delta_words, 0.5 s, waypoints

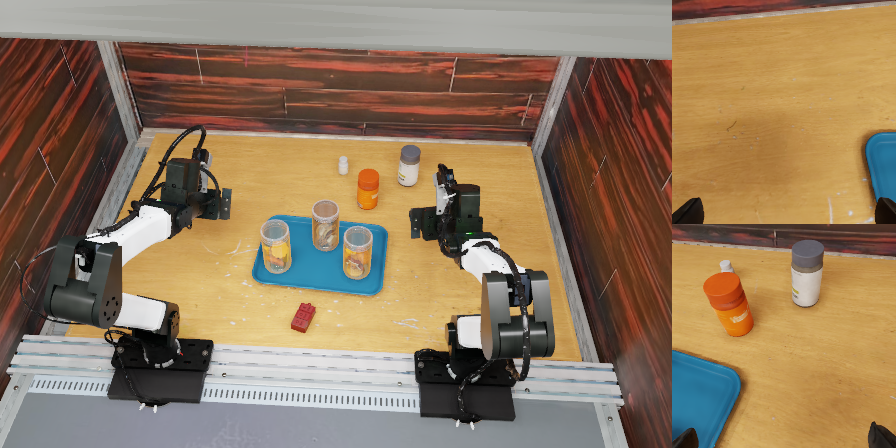R 221 939 909, -21 49 84, 98 6 21, 92. L -284 929 948, 10 58 81, 99 3 -14, 92. Camera 1093, 0 73 68, 100 -1 0

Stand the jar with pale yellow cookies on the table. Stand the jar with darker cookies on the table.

R left 57 up 2 near 41 tipnear 11 ccw 12 tipright 5 L right 51 up 10 near 50 tipnear 9 cw 14 tipleft 3
